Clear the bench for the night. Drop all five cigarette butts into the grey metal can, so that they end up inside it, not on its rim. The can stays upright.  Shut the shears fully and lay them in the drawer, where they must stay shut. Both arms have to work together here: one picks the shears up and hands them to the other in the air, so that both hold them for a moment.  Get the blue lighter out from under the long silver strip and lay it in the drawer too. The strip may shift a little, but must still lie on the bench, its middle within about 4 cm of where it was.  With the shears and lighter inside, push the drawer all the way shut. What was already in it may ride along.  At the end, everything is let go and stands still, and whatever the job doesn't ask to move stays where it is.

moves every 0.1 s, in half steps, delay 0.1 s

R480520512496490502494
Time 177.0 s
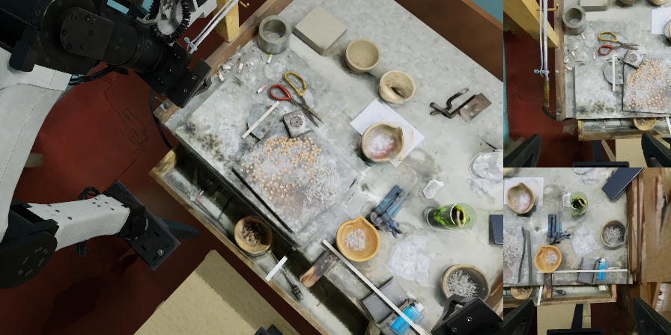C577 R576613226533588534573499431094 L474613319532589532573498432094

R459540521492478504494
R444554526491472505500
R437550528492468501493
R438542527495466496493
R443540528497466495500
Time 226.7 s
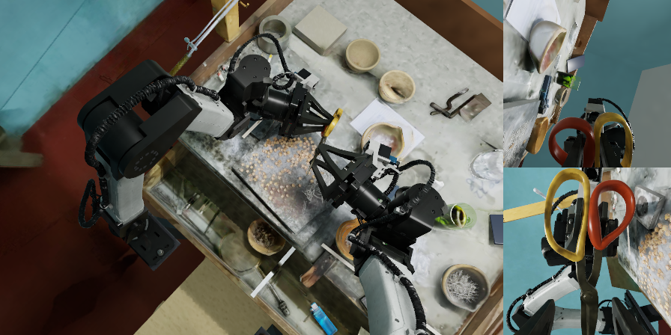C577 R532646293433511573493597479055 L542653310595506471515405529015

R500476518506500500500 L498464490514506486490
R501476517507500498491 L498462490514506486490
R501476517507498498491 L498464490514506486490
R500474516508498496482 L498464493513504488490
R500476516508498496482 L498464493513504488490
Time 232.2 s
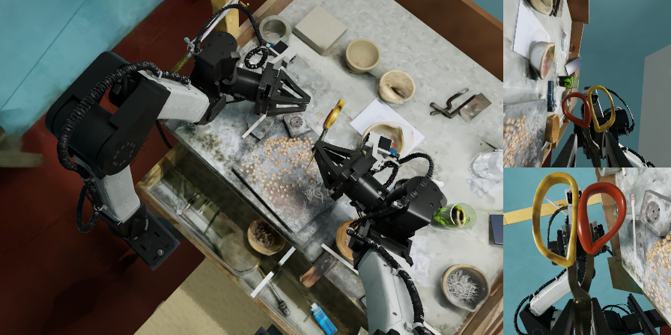C577 R531645297433510574492598480016 L529647319596504471505400505027

R504494495 L517554582528474529500
R504494495 L517548569526470538500
R503494497 L516536555525466542500
R501494496 L513514537527466546500
R500494497 L513496522528470547500
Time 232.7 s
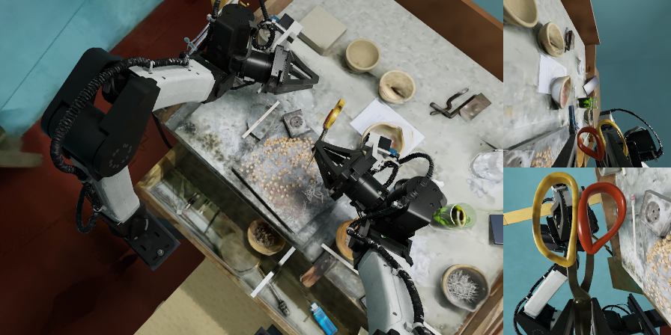C577 R531645297433510574492598480016 L534647331597521487518404479027

R500494497 L506490508527472552500
R500494497 L495496503526470553500
R500494497 L480506496522468558500
R500494497 L470510493521468559500
R498494496 L460510492522470561500
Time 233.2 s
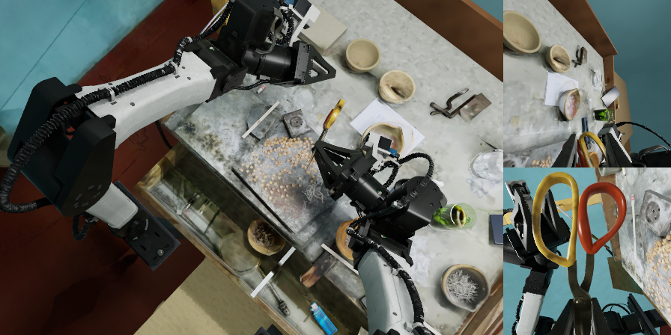C577 R531645297433510574492598480016 L537637328592538503537415462027

R498494496 L450508492525470560500
R468504494507492488490 L441512492524472559500
R440514491511486478490 L437516494522472558500
R435518490511486475490 L439522501517476551500
R421528486510484472490 L436524504517476551500
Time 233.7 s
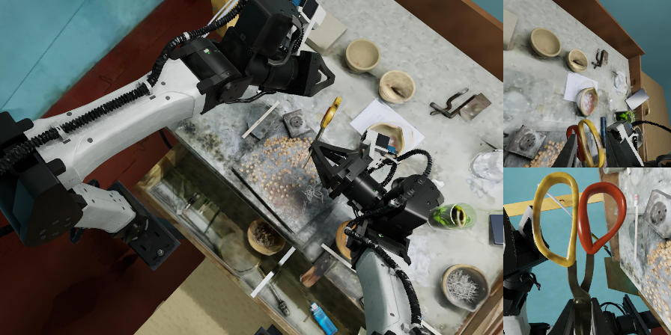C577 R528644297432511572499599485016 L533631323580557520559434453027

R419542481507484470490 L434520504519478552500
R430548480503488474490 L439516504517480545500
R425556474502486473490 L437512507518482547500
R422560468502486470490 L433514509521482549500
R431554470501488474490 L437516510518482547500
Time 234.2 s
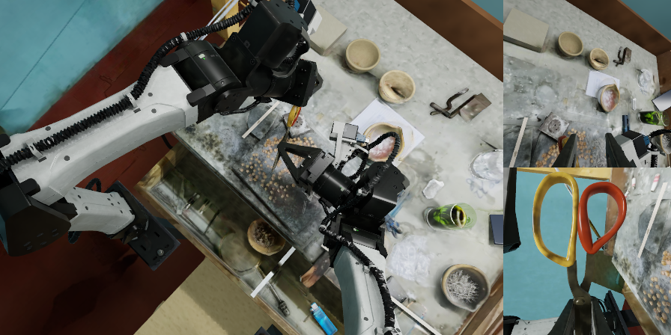C577 R513646296426516566519598497016 L527630322566568533573453450027

R426554467502486470490 L436518511518484550500
R427556465503484469490 L430520515522484552500
R439554467500486472490 L437518515518486547500
R436558462502484470490 L436524517519486552500
R433562459501482467490 L435526521520488556500
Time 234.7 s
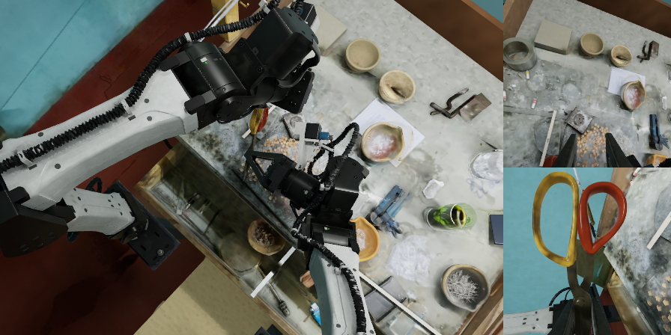C577 R499651293423525559536593507016 L521630322551574543582474448027

R446556462499486473490 L444526520517488548500
R440558457500482469490 L444540526516490555500
R441562453503482466490 L444552529515490563500
R454556459500486472490 L453548525512490554500
R452560454500482469490 L453554528511492559500
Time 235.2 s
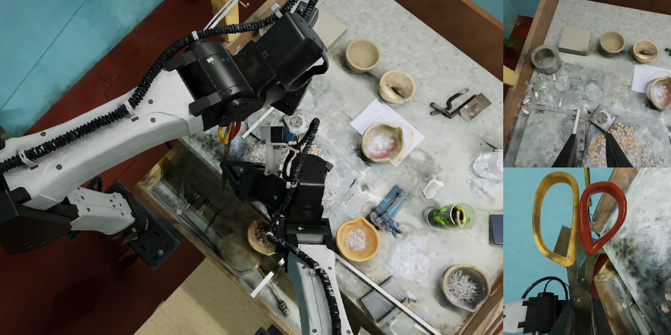C577 R485657289422537551552583520016 L516630324534577553585499447027

R453566453501482464490 L452556533512494563500
R447572451504478459490 L455568541513496571500
R439574446503472456490 L455578541511500577500
R450578448505472454490 L455584544508502577500
R461580454504474451490 L453582544508502577500
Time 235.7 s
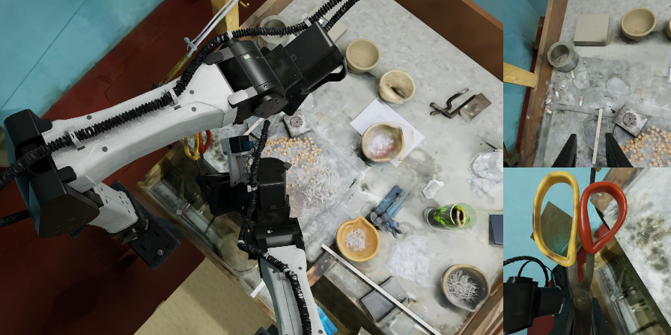C577 R473665282425551543565567535016 L515639330514581558580525445027

R470584461504474451490 L455560532505500562500
R473588467504474451490 L455538522505496546500
R479596472503474450490 L457518514504494535500
R486606470500474448490 L460512513504494529500
R495614469495476446490 L463514510502492528500
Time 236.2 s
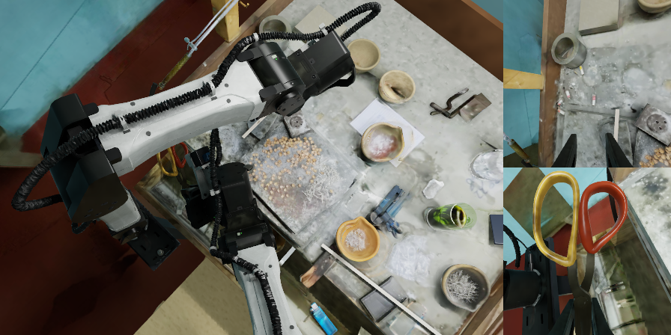C577 R466673278433564537573546551016 L514645332504581559573538444027

R500614472497476445490 L461518509501492527500
R511620475495476444490 L462518507501492527500
R516622477495476444490 L462520507501492527500
R526626478492478444490 L462520507501492527500
R532620477491480448490 L462520507501492527500
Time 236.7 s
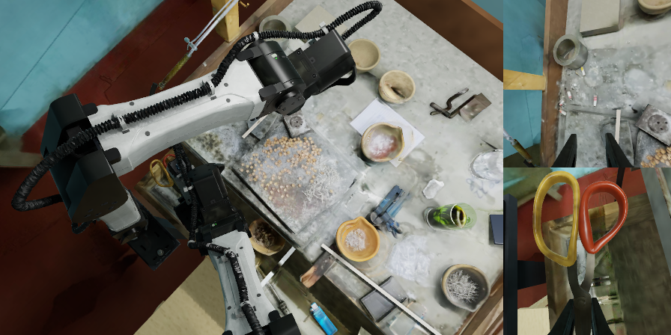C577 R464689277449580532574521564016 L514644333503580560573539444027

R533604476488484456490 L462520507501492527500
R533592476487488463490 L462520507501492527500
R532580475487490468490 L466520506501492524500
R529574472486492473490 L471516504500494518500
R527572468485492474490 L477508502500496513500
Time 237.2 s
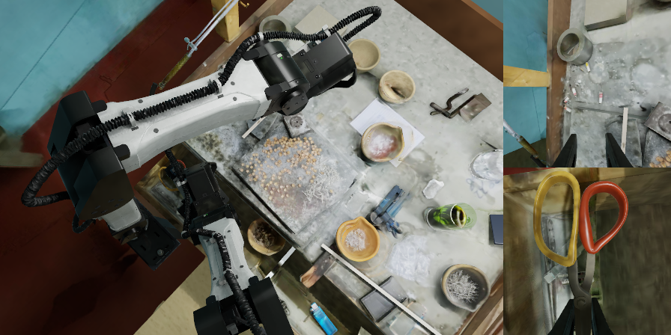C577 R468701278465589529571505571016 L511646334496580560570545445027

R524566468485494477490 L482502500499496507500
R523562467484496479490 L484502500499496507500
R521560466483496480490 L484502500498498506500
R521560466483496480490 L486502501499498504500
R522562464481496482490 L487502500
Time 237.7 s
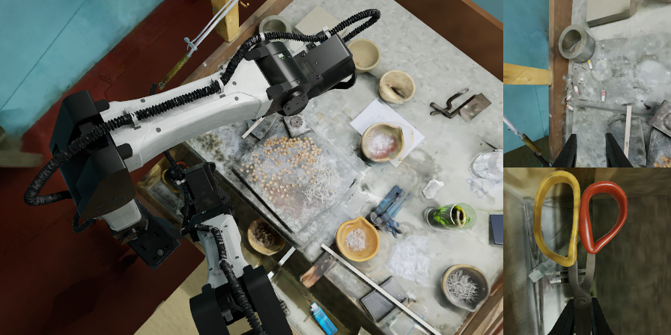C577 R469705279469591529569500573016 L511646333495580560570546445027

R521558463482498485490 L488504498
R519552461482500487490 L488504498
R517546462482500487490 L487504500
R517544462483500489490 L487504500
R517544462483500489490 L488504498
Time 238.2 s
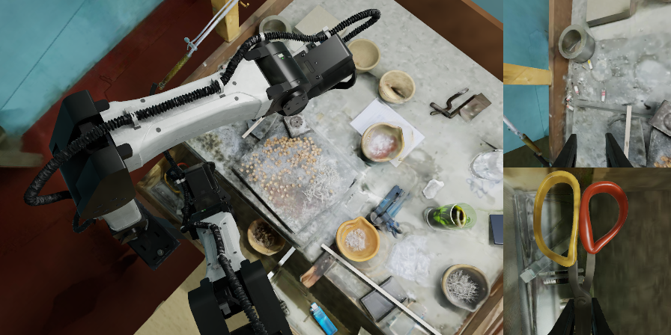C577 R470707279472592528568498574016 L511646334495580560570546445027

R515544460482500490490 L488504498
R515544460482500490490 L488504498
R515544460482500490490 L487504500
R515544460482500490490 L487504500
R515544460482502490490 L487504500
R515544460482502490490 L488502498
R512540463484502491490 L488504498
R511532468485502493490 L488504498
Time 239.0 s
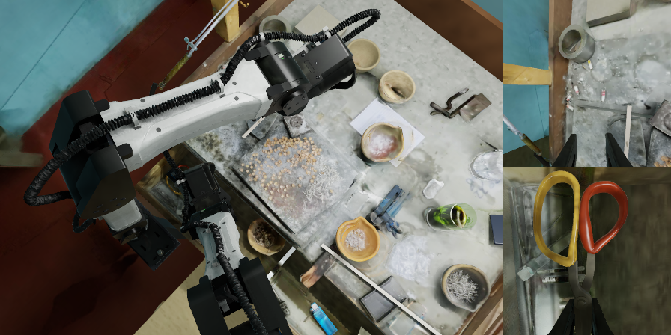C577 R471708278473593526567498574016 L511646334495580560570546445027

R512530471485502493490 L488502498
R512530471485502493490 L488504498
R512530471487502494490 L488502498
R510530472488502493490 L488504498
R510530472488502493490 L488504498
R510530472488502493490 L488502498
R510530472487502494490 L488504498
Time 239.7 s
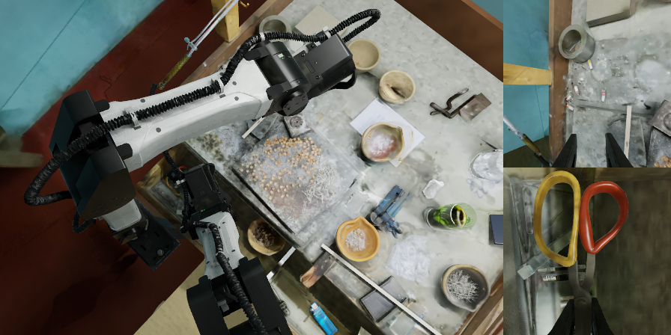C577 R471709278474593526567498574016 L511646334495580560570546445027

R512530473487502494490 L488504498
R511526475488502495490 L488504498
R510520479491502495490 L488504498
R507518482493502496490 L488502498
R507518482493502496490 L488504498
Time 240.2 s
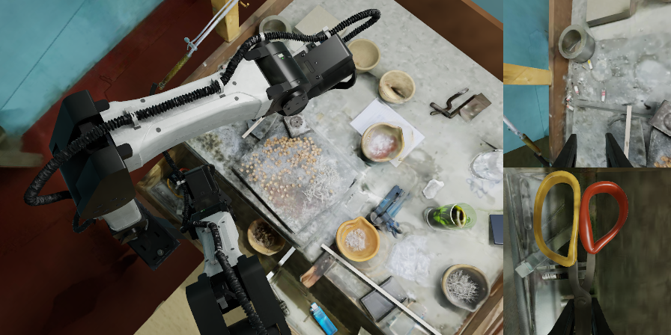C577 R471710277475594524567499574016 L511646333495580560570546445027

R507518482493502496490 L488504498
R503516487494500498490 L491504498
R499514492 L491502498
R502518488 L490504499
R503522487494500498490 L491502498
R504524485494500498490 L491502498
R506526484493500496490 L491502498
R506526484493500496490 L491502498
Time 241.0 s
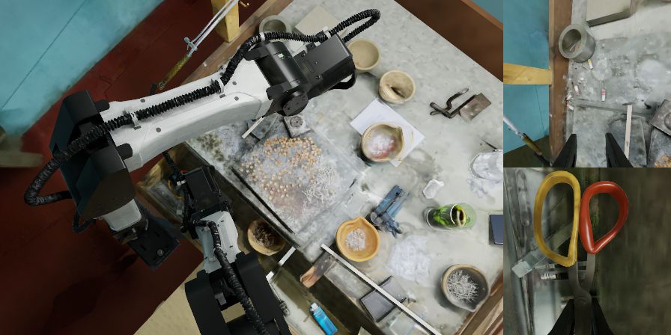C577 R471712276475594523567500574016 L511646333495580560570546445027

R506526484493500496490 L491502498
R506528484493500496490 L493502499
R507532480490500497490 L493502499
R500500500500500500490 L494502500
L496502499
L496502499
L496502499
R501502498500500500516 L496502499
R500502500500500500516 L496502499
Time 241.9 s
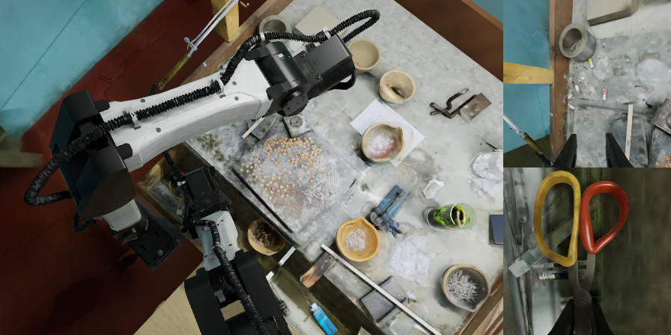C577 R472713275476594522567500574018 L510646333494580560570547445027

R501502498500500500513 L496502499
L496502499
L496502499
L496502499
hold
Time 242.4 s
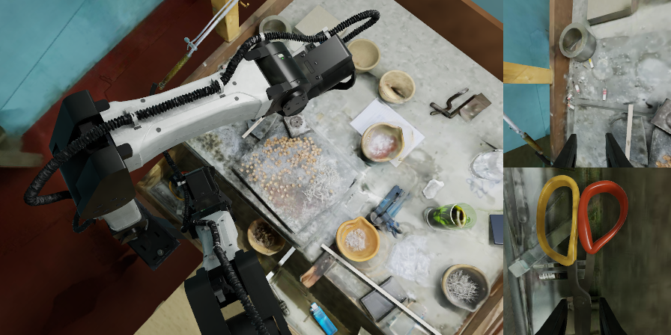C577 R472713275476594522567500574031 L510647333494580560569547445027

hold
R500456494
R498412487
R521392466497506497500
R542384447497512495500
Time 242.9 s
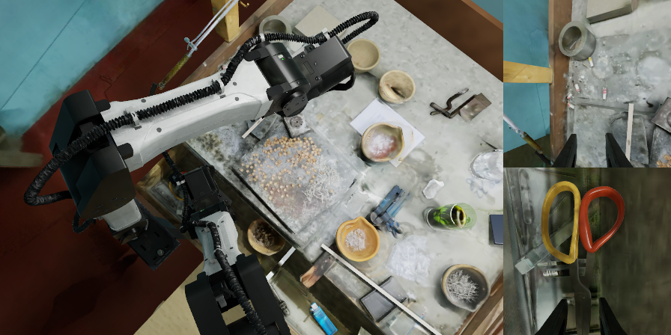C577 R471705275475594523567500575031 L510647333493580560569547445027

R558420418491518489500
R569464393483522486500
R570488386479522485500
R554490386482520487500
R533480392488518490500
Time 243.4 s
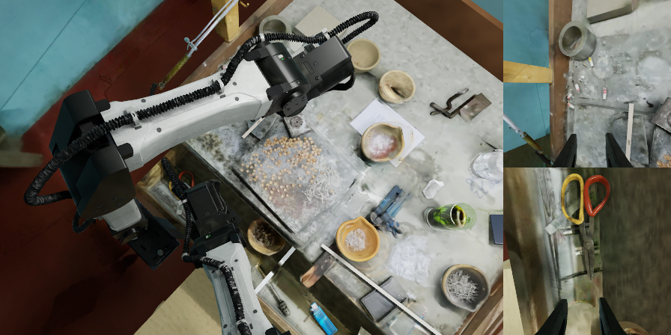C577 R479694264480595524572498569031 L510647333493580560569547445027

R519476393494516492500
R509484393494516492500
R508494391493516489500
R505500392493514489500
R507518396496514483500
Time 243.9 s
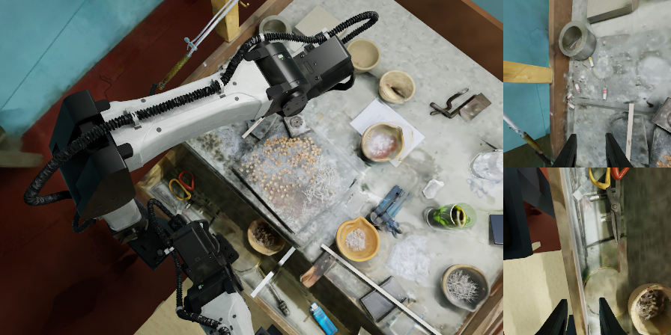C577 R477690245483596524574497567031 L510647333493580560569547445027

R512530405498514480500
R516538419498516477500
R522530443501516480500
R531532466504518480500
R541540477504516477500
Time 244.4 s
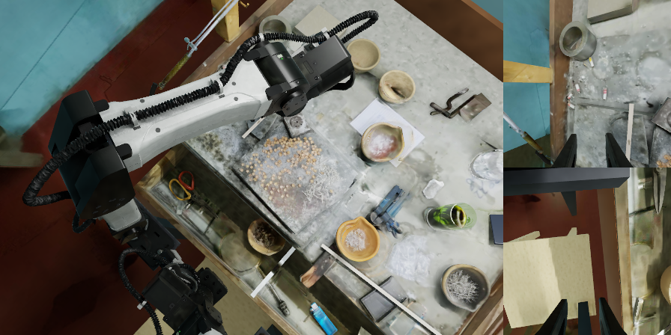C577 R474694230490597523574491567031 L510647333494580560570547445027

R542544481502514476500
R537538484504510480500
R532530487506508484500
R530526489504508485500
R530526489503508484500
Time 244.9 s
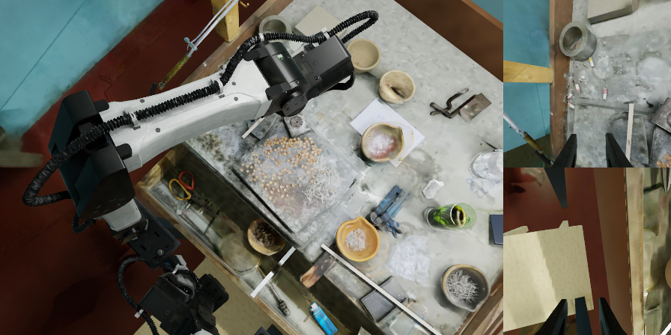C577 R477700227501597525575483564031 L510647333494580560570547445027

R530524489503508484500
R529524488503506484500
R527518489503506487500
R528514492503506490500
R528510492502506491500
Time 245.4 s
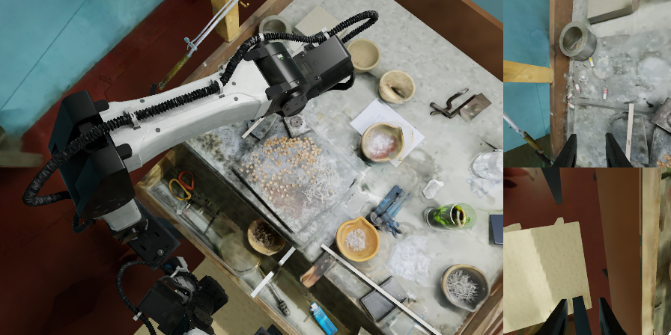C577 R477703226505596526575479563031 L510647333494580560570547445027

R528508492501506490500
R528508492501504490500
R528508492501504490500
R526508491501504490500
R526508491501504490500
R526508491501504490500
R526508491499504492500
R526508491499504492500
R525508492499504492500
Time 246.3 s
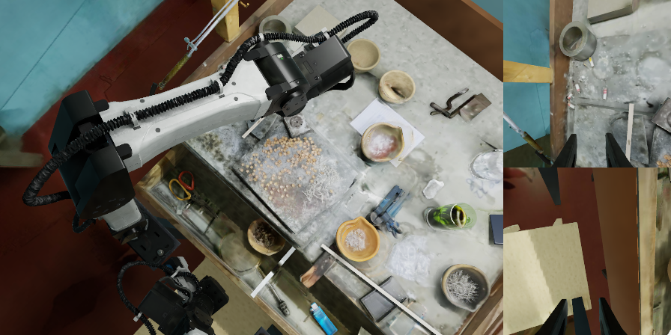C577 R478703226505596527575478562031 L510647333494580560570547445027

R522506492499504492500
R522506492499504492500
R521506494498504493500
R519506493500502494500
R519506493500502494500
R519506493500502494500
R519506493498502493500
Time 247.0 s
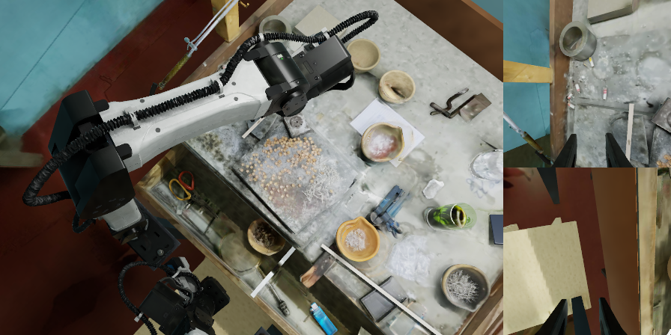C577 R478703226506596527575478562031 L510647333494580560570547445027

R518506494500502494500
R518506494500502494500
R518504494500502494500
R519506493498502493500
R519506493498502493500
R519506493498502493500
R518506494500502494500
R540504515504504485500
R557502538511504481500
R571500555516502474500
R579498564519500471500
R578496566520498470500
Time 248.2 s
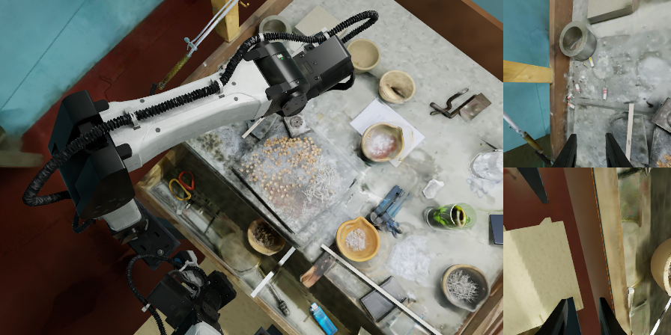C577 R483704230512595530575472560031 L510647333494580560570547445027

R591494579525500464500
R601488591531504460500
R609484597536504457500
R609480600537504456500
R609476600539504454500
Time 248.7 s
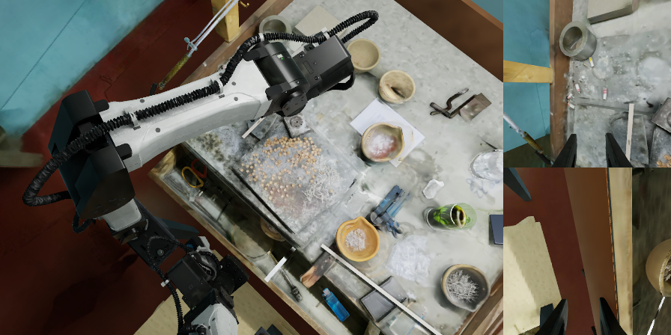C577 R494705241520591537570460559030 L510647333494580560570547445027

R603474592537506456500
R597472587535506459500
R586470575534506463500
R577468567531508466500
R572466561529508469500
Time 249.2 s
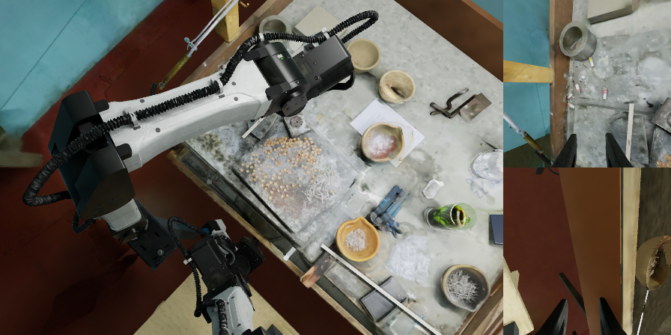C577 R504706252530583546562446557030 L510647333494580560570547445027

R569466561529510469500
R561466552528512474500
R558464552529514475500
R558464549526514478500
R557464548526514478500
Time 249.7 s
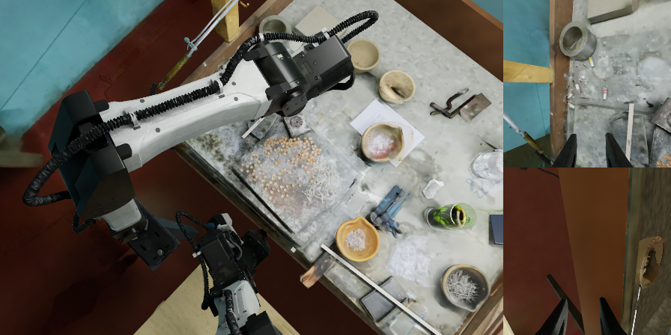C577 R508706256535580549558440556030 L510647333494580560570547445027

R554464545527514481500
R551462545527514481500
R552462544527514481500
R552462547528516479500
R557462550530518480500
